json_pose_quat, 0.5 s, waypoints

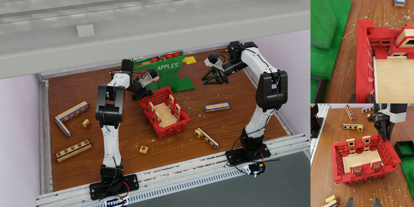R 272 -173 252, 8 86 -50, 100 -9 0, 24. L 378 53 129, 14 -71 -69, -98 -18 -2, 13. Camera -598 311 1164, 65 -19 -74, -27 -96 1
{"right": {"position": [0.272, -0.173, 0.252], "rotation": [0.336, -0.640, -0.585, -0.369], "gripper": 0.024}, "left": {"position": [0.378, 0.053, 0.129], "rotation": [0.245, 0.703, -0.593, 0.307], "gripper": 0.013}}

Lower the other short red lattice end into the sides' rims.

{"right": {"position": [0.272, -0.173, 0.251], "rotation": [0.336, -0.639, -0.585, -0.368], "gripper": 0.025}, "left": {"position": [0.380, 0.054, 0.114], "rotation": [0.246, 0.707, -0.589, 0.306], "gripper": 0.000}}
